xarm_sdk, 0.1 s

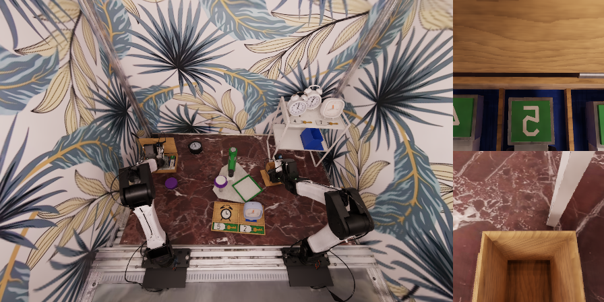R 406 -229 65, 71 13 -69, 18 -98 0, 53. L 498 421 23, 61 4 -79, 7 -100 0, 20. Camera -94 68 887, 62 -3 -79, -1 -100 3
right.set_servo_cartesian([405.9, -229.3, 64.6, -179.9, -46.1, 10.1])
right.set_gripper_position(495)
left.set_servo_cartesian([498.2, 421.4, 22.6, 179.9, -37.6, 3.9])
left.set_gripper_position(187)

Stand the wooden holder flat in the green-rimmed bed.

right.set_servo_cartesian([403.2, -226.5, 115.4, -179.9, -47.0, 10.7])
right.set_gripper_position(354)
left.set_servo_cartesian([498.3, 421.5, 22.5, 179.9, -37.6, 3.9])
left.set_gripper_position(57)
